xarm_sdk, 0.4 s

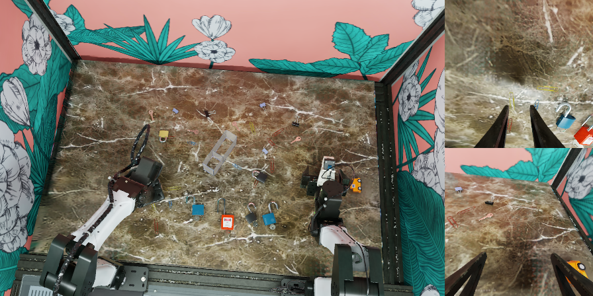R 375 -326 62, 85 -12 -52, -8 -99 11, 97. L 256 219 47, 14 -4 -99, 39 -92 10, 32. Camera 61 -17 1226, 30 2 -95, 8 -100 0
right.set_servo_cartesian([374.9, -325.7, 61.5, 168.5, -58.0, 5.2])
right.set_gripper_position(850)
left.set_servo_cartesian([256.0, 218.8, 47.5, 174.4, -6.5, 23.5])
left.set_gripper_position(284)

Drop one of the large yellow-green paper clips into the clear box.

right.set_servo_cartesian([374.9, -325.7, 61.6, 168.5, -58.0, 5.1])
left.set_servo_cartesian([248.8, 219.9, 40.1, 175.4, -4.9, 24.3])
left.set_gripper_position(281)
